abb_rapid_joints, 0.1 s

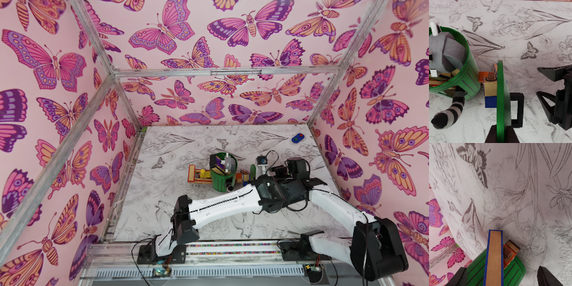R joints 12 70 37 -16 -15 92, 307 -197 100, 56 39 -73, -76 -12 -64, 62. L joints -77 120 126 -82 -46 -72, 214 -95 248, 74 -2 -67, 0 -100 3, 9. Camera -105 73 888, 62 0 -78, -2 -100 -1
T_ROB_R: MoveAbsJ [11.8,69.8,36.6,-15.8,-15.3,91.6], vmax, fine, tool0;
T_ROB_R: g_MoveTo 62.3;
T_ROB_L: MoveAbsJ [-77.2,119.9,126.2,-81.6,-46.5,-72.0], vmax, fine, tool0;
T_ROB_L: g_MoveTo 8.7;

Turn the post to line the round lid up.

T_ROB_R: MoveAbsJ [4.3,63.9,33.1,-11.4,-22.4,75.3], vmax, fine, tool0;
T_ROB_R: g_MoveTo 61.6;
T_ROB_L: MoveAbsJ [-78.1,119.1,125.7,-81.0,-47.3,-71.5], vmax, fine, tool0;
T_ROB_L: g_MoveTo 0.0;
